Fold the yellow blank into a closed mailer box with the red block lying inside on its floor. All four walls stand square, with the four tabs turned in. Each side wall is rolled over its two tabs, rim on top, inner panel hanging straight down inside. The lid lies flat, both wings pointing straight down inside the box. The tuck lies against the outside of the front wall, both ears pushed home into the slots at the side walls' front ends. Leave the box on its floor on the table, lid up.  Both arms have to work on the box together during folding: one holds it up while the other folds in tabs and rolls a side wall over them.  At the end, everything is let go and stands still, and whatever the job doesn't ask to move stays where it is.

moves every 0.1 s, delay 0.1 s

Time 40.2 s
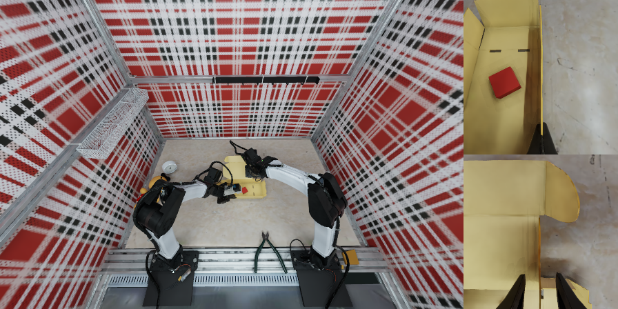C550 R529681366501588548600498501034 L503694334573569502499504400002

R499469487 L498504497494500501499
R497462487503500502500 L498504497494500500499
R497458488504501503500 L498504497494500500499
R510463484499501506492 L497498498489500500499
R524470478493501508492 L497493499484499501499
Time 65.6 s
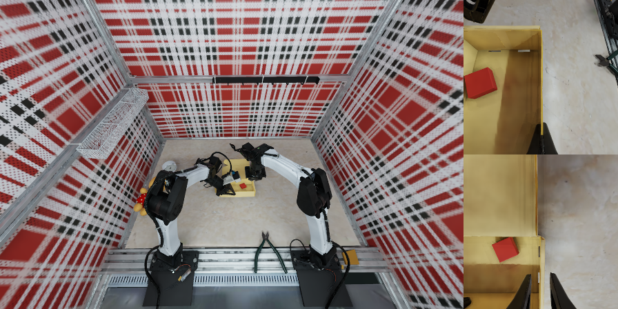C550 R529681353501600506600499504022 L502685335573564477501465406002

R500504509
R499503508
R498503507
R499503506
R499502505
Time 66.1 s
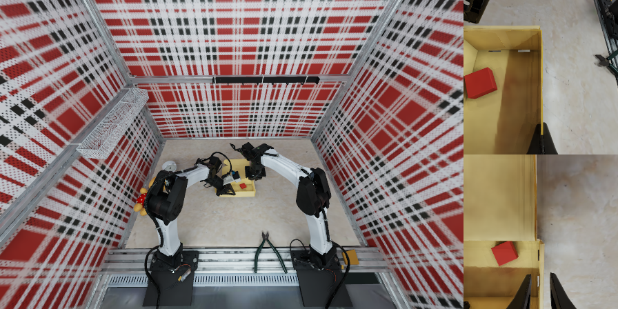C550 R529681354501600506600499505022 L502685335573564477501465406002

R499501505
R499501505
R499501505
R499502504
R500502504
R500502504
R500502504 L500505498505500500499
R500502504 L500509497511500500499
R499501499500493502500 L499513495515500500499
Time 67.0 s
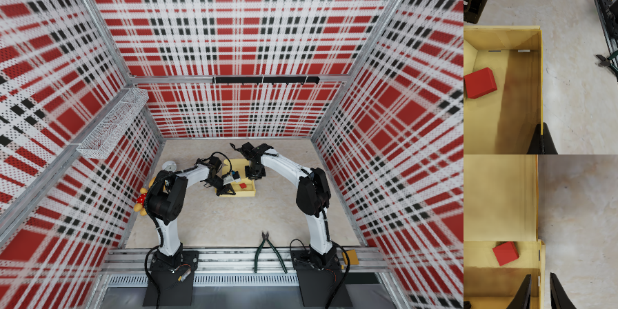C550 R529681355501600507600499505022 L502686335573564478501466406002

R498499495500485505500 L499512495519500501499
R497498490499479507505 L501509499522500501499
R497495484499476509505 L502509501523499501499
R494487484501474512506 L502508503522499500499
R492482485502473514500 L502507504521499500499
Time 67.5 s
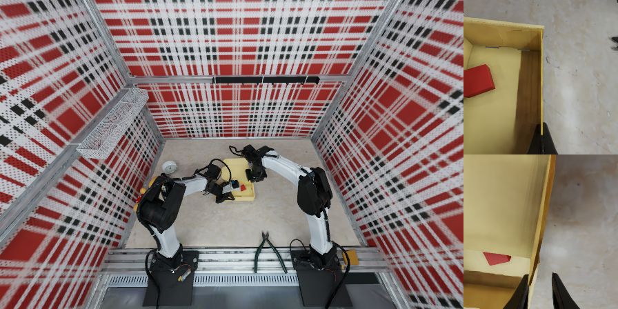C550 R530685353498600503597501523027 L501693330572568489500484401002

R491483486503472514500 L502503506518499500499
R491486486503472514500 L501503506514499501499
R491489484503472514505 L500503506510499501499
R491489484504472515505 L499503504507498502499
R491489484505472515505 L498504502505498502539
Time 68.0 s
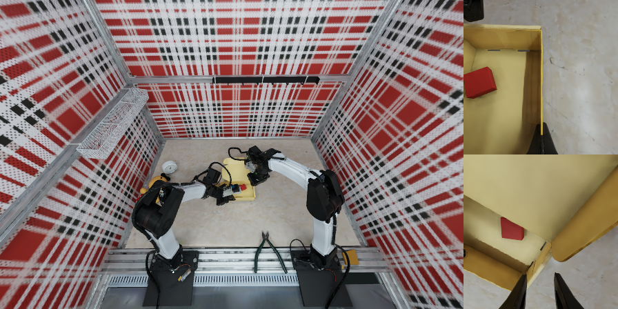C550 R529683348486599502585511552032 L502693331574567499500498400002

R490488484506473515500 L497504501504499503539
R489488484506473516500 L495501500503499502525
R489489484507473516500 L494498500503499502500
R490490484507473516505 L488491499503499502500
R490490484508473516505 L482485498503500502500
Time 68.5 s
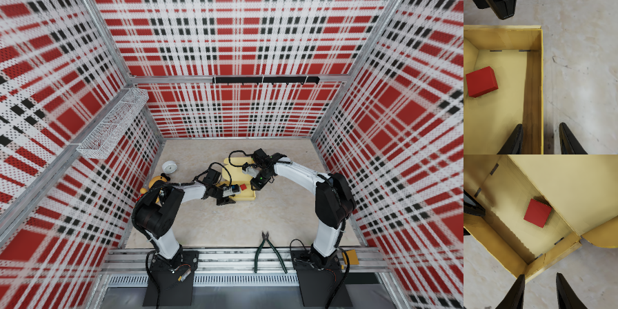C550 R529684343474597499563518576036 L502694331573568500501500400039

R489490485509473516500 L477481498
R489490484509473517500 L474480497
R489490484510473517500 L475480495
R489491483510473517500 L477479494
R489491483511473517500 L485480495494496501496
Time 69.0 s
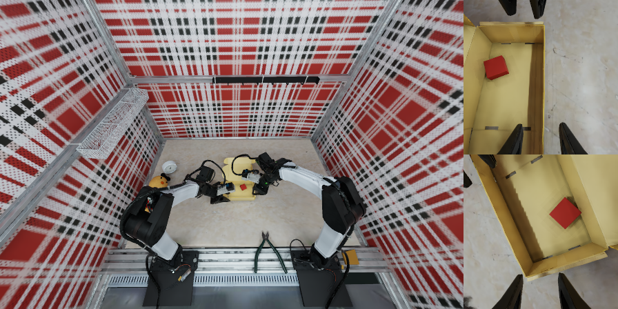C550 R529685338463593497535517592039 L494688332572570503503502400039

R489491483512474517500 L491482494488491502500
R489492483512474518500 L496485494484487503493
R489492483513474518500 L496487495481484504495
R489490488510481515500 L495488495481482505492
R490488491507488512500 L494489496480480506494
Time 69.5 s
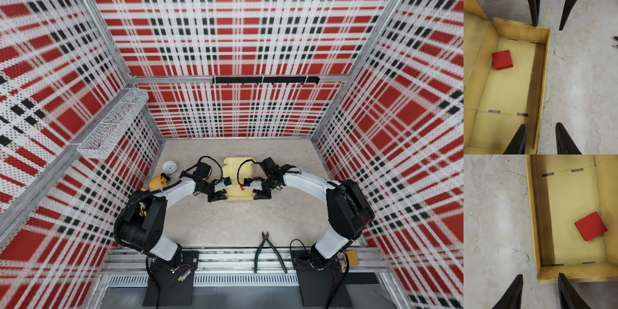C550 R528687333453588494505509599039 L491682332570571501514488402031

R491486495504493510500 L493491496480479507492
R493487494502496508500 L494491496481479508495
R494489493500497507500 L494492496481479508493
R494489492500497507500 L495492496482479508495
R494489492499498507500 L494492496482479508492
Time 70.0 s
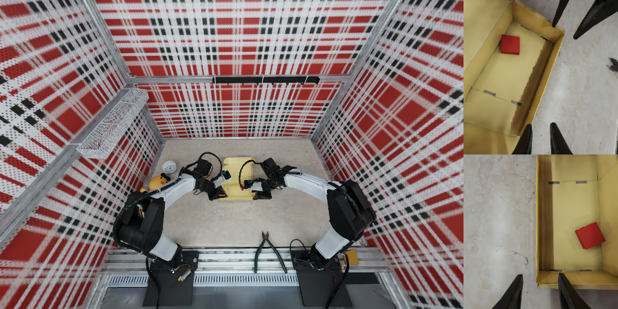C550 R527686333449586495498504600039 L490680331566575499538466414020

R495490492499498506500 L494493496483479508494
R495490492499498506500 L494493496483478509493
R495490492499498506500 L494495496483478509500
R495490492499498506500 L494495497484478509500
R495490492499499506500 L494496497484478509500
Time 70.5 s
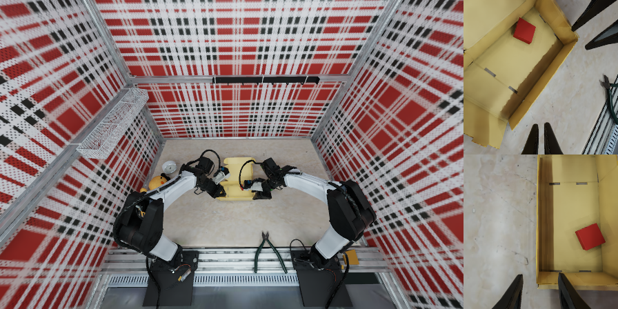C550 R527686333449586495497504600039 L489678331560580498560453435008

R495490492499499506500 L493497497484477510492
R495490492499499506500 L493499497484477510492
R495490492499499506500 L493501497484477510500
R495490492499499506500 L493502497484477510500
R496491493499499505500 L493504497484476511500
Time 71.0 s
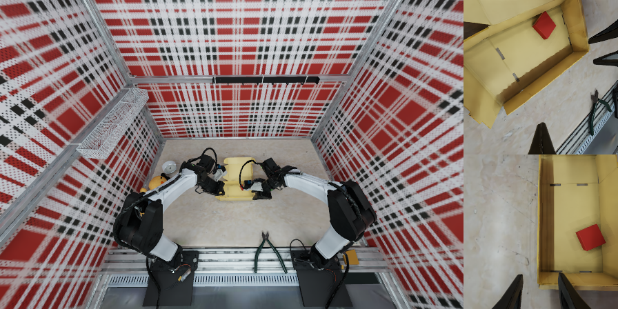C550 R527686333448585495497504600039 L488676331555584497577448463000

R496493494499499504500 L493505497484476511500
R497494494499499504500 L492507496484476511500
R497494494499499504500 L492507497484476511500
R497494494499499504500 L492508497485476512500
R497494494499499504500 L493508497486475512500
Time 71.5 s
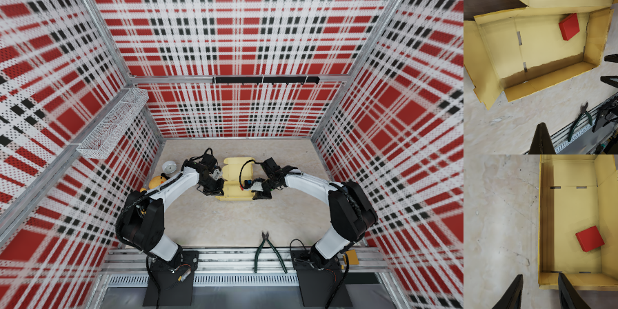C550 R526685333448585495497503600039 L487676331548587495587451495000

R497494494499499504500 L493507497490482510500
R497495495499499503500 L493505497493488508500
R498496497 L494504499496494506500
R499499498 L495504499498497505500
L495504499499498505500
